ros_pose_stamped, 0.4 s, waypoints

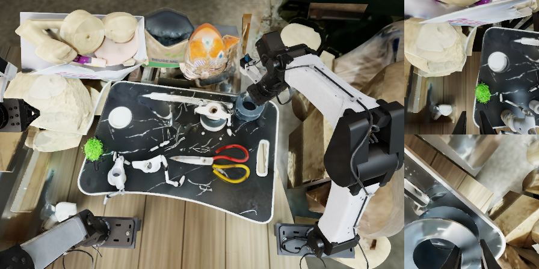R 424 -157 50, 13 10 -99, 57 -82 -1, 23. L 271 416 238, 45 -1 -89, 0 -100 1, 17. Camera 68 -5 712, 32 4 -95, 4 -100 -3
right_pose: {position: {x: 0.4241, y: -0.1572, z: 0.0499}, orientation: {x: -0.950, y: -0.300, z: -0.078, w: 0.028}}
right_gripper: {position: 0.0235}
left_pose: {position: {x: 0.2711, y: 0.4164, z: 0.2384}, orientation: {x: 0.973, y: 0.000, z: 0.232, w: 0.006}}
left_gripper: {position: 0.0173}

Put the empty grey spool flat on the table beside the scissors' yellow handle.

right_pose: {position: {x: 0.4277, y: -0.1552, z: 0.0721}, orientation: {x: -0.949, y: -0.300, z: -0.093, w: 0.028}}
right_gripper: {position: 0.0073}
left_pose: {position: {x: 0.2712, y: 0.4165, z: 0.2385}, orientation: {x: 0.972, y: -0.001, z: 0.233, w: 0.006}}
left_gripper: {position: 0.0166}
